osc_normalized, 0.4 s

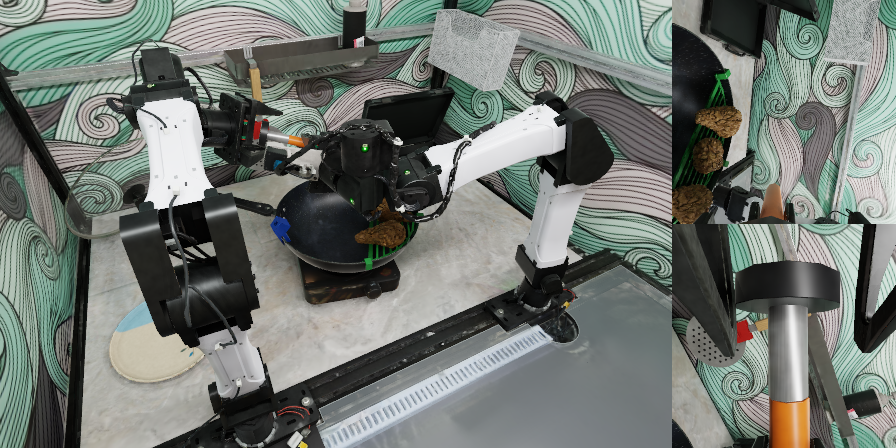R 279 88 346, 99 14 0, 5 -33 94, 17. L 310 138 367, 29 -89 -35, 13 -33 93, 61. Camera -291 292 665, 70 -32 -64, -42 -91 -1

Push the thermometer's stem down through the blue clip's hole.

[0.000, 0.000, 0.000, 0.000, 0.000, 0.000, 0.69, 0.001, 0.003, 0.002, 0.003, -0.004, 0.004, -0.23]
